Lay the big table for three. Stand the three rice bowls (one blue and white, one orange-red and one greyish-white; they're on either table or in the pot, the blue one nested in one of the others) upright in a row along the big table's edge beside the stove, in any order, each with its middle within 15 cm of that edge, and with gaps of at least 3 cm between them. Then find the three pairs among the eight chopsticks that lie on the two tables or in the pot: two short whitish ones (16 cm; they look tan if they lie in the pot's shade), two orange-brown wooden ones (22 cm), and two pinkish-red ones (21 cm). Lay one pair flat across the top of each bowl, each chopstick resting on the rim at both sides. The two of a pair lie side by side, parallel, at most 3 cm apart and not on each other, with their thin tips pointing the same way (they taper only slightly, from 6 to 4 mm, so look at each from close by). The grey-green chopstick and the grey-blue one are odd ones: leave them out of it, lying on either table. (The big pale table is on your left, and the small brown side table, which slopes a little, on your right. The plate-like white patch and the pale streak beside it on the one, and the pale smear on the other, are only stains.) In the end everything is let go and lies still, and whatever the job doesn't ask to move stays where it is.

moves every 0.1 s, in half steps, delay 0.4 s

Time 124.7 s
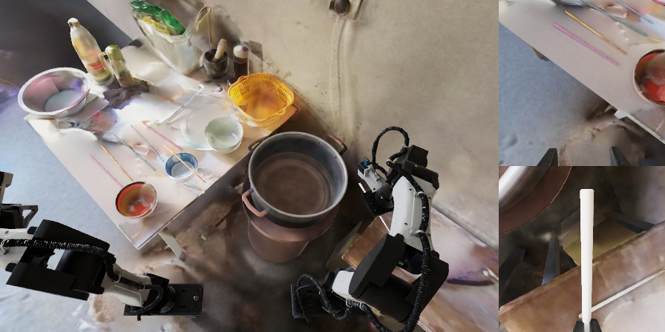C559 R593689330510598517592484536004 L373658314504571570600501492034

R406462529519472507496
R412462528521474507496
R414460536523474508496
R417458548523472508496
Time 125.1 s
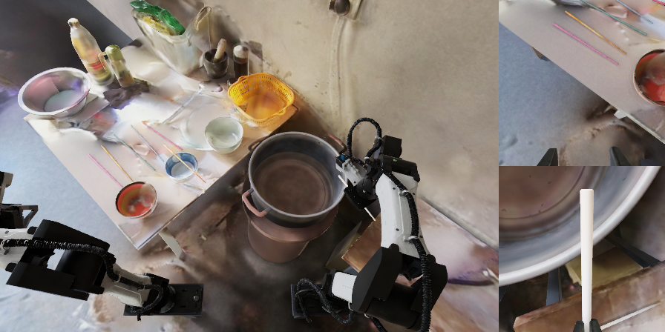C559 R580686335507597523584482552004 L373658314504571570600501492034

R420458558525472508496
R417460568525470508496
R417468570523470506496
R419468570523468506496
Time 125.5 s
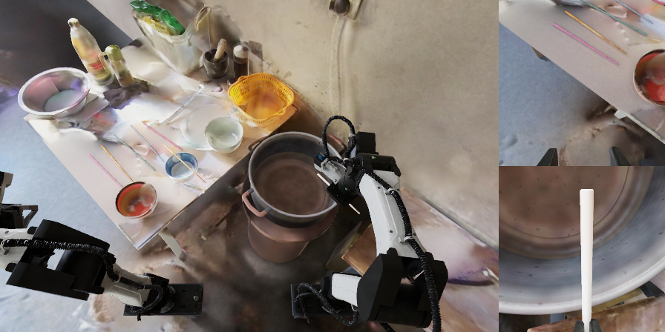C559 R567686338502597525574482565004 L373658314504571570600501492034

R417466572523468506496
R417464574525466506496
R415464574525464506496
R413466572525464506496
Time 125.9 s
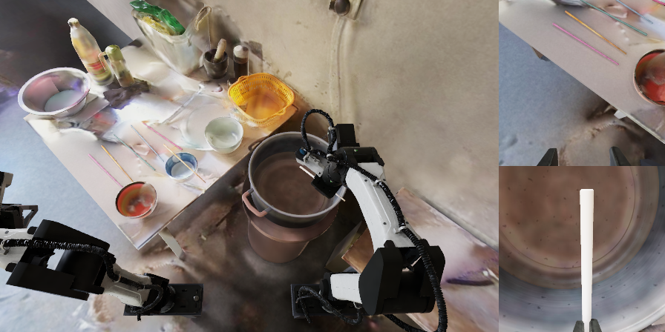C559 R556684346497595530563479575004 L373658314504571570600501492034

R411464573525462506496
R411464573525462506496
R409462573525462506496
R409462571524462504496
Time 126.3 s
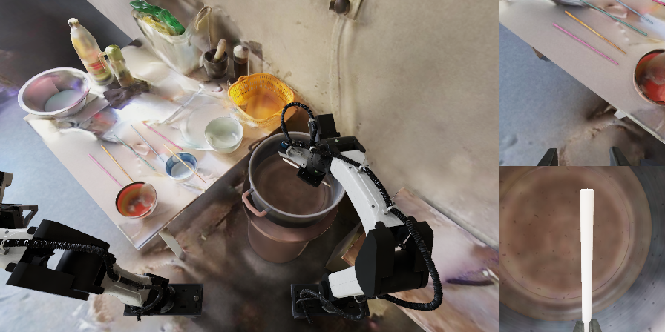C559 R546684355493594533550475583004 L373658314504571570600501492034

R409462569524462504496
R407462569524462504496
R409462567524462504496
R409462567524462504496
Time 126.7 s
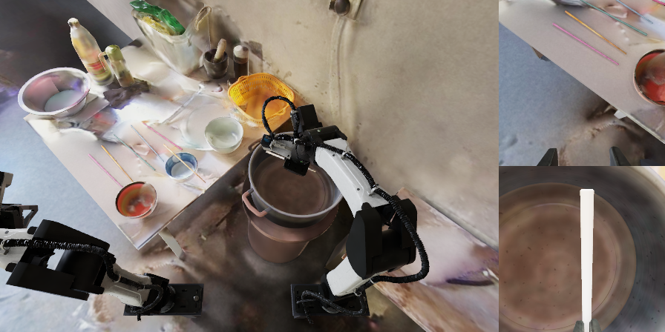C559 R534684365488592537535469588004 L373658314504571570600501492034

R406462565524462504496
R404462565524460504496
R404462563524460504496
R404466563524460502496
